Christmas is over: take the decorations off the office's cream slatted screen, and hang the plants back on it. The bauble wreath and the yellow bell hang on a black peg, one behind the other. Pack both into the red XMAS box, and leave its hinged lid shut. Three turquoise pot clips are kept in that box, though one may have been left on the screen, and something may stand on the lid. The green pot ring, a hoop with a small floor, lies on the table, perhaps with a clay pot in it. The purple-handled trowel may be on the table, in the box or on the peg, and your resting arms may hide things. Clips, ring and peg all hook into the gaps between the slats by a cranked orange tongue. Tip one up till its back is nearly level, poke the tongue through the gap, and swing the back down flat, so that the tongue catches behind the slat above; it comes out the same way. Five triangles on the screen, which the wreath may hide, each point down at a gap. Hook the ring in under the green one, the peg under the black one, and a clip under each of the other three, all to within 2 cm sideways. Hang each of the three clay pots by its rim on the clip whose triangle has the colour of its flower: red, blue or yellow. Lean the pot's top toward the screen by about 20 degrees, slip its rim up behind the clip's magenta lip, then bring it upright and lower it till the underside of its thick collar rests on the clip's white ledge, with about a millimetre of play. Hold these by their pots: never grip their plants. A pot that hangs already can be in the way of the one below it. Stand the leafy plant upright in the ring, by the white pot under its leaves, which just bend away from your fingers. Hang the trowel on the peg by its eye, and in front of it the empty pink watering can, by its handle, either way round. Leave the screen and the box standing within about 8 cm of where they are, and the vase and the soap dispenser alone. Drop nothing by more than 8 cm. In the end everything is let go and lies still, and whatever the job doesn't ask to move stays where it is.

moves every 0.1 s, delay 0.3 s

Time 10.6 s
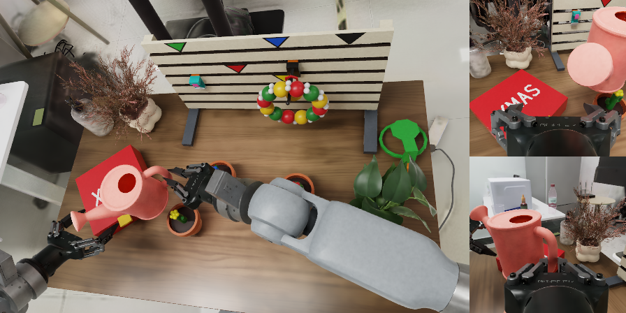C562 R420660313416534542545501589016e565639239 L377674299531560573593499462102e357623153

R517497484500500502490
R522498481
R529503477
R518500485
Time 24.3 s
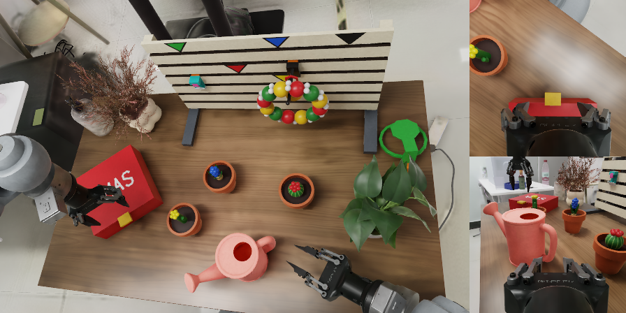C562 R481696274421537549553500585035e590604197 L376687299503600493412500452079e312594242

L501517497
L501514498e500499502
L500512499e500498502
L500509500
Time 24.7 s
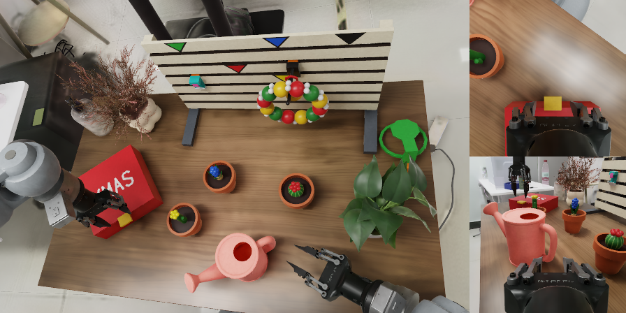C562 R481696274421537549553500585035e590604197 L377693298503600493412499453059e313596242

L500507501
L501507501
L501508500
L501507499
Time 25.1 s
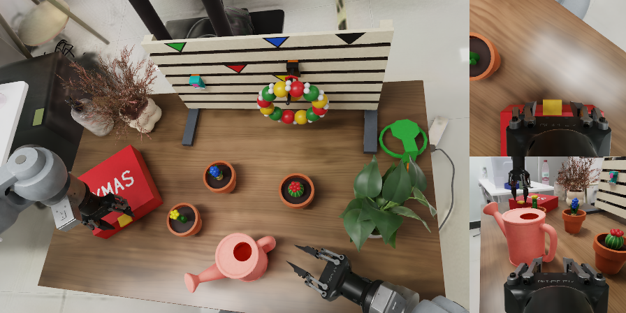C562 R481696274421537549553500585035e590604197 L377697297503600492412499453059e313596243

L501507499
L500506500
L500503500500499499460
L500502500500499500460
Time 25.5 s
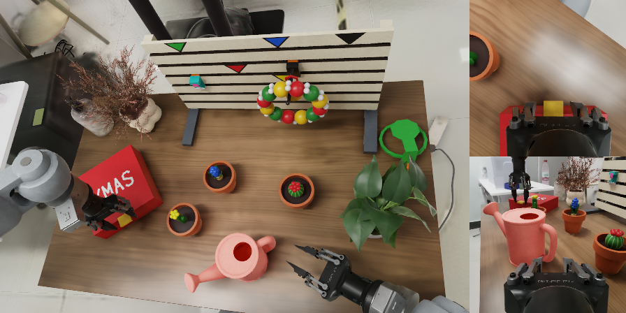C562 R481696274421537549553500585035e590604197 L377700297503600492412499453059e313597244

L500501499500500500460
L501501499500500500468
L501501499500500500467
L501501499500500500467
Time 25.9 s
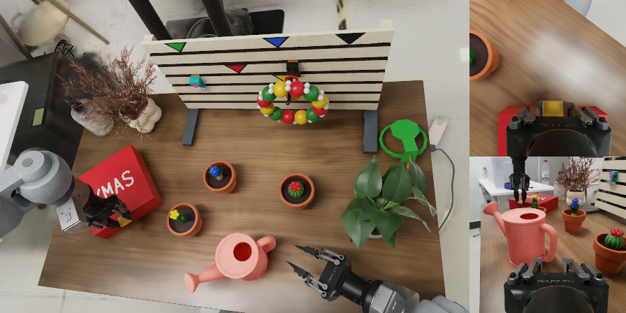C562 R481696274421537549553500585035e590604197 L377700297503600493412499452034e313597243

hold
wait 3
L500487500
L500474501501500500490
L498465506503500501490
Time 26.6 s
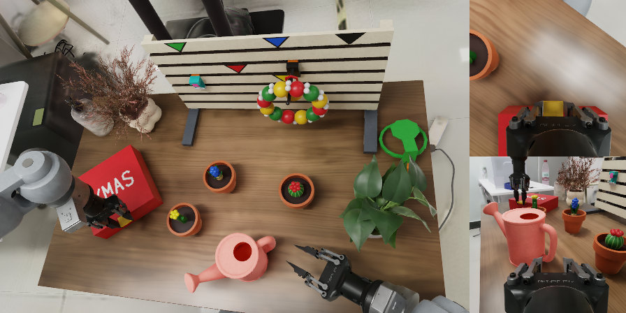C562 R481696274421537549553500585035e590604197 L377700297503600493412499452034e313597243

L497464508503500502490
L496465510503500501490
L495465512503500501490
L494466514504500501490
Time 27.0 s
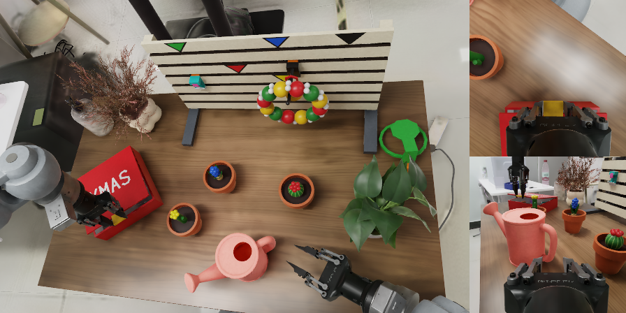C562 R481696274421537549553500585035e590604197 L377691297503600493412499452034e312594242

L493467516504501502490
L494473515503501502490
L495479514503500501490
L495484512
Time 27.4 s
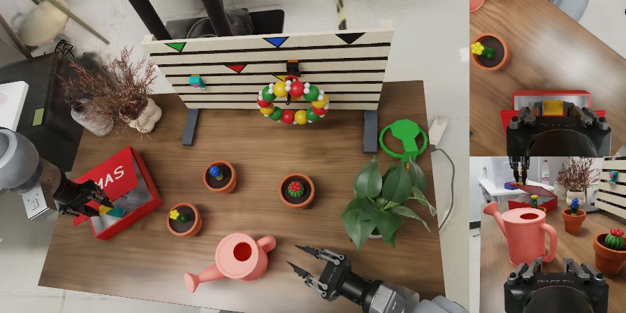C562 R481696274421537549553500585035e590604197 L375678301501600497412499452034e312590241

L495486511
L496489509
L497491508502500501490
L497493507
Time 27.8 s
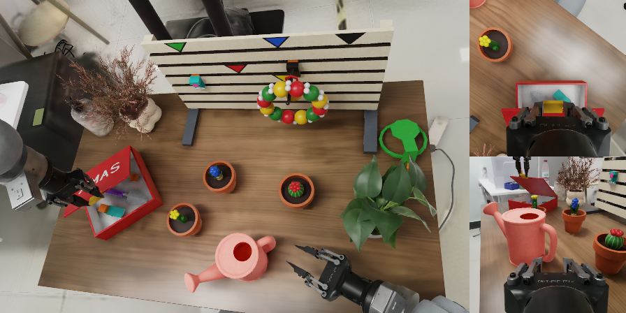C562 R481696274421537549553500585035e590604197 L373671305500600499412499452034e312589241

L497493506
L498493506
L498493506
L498494506
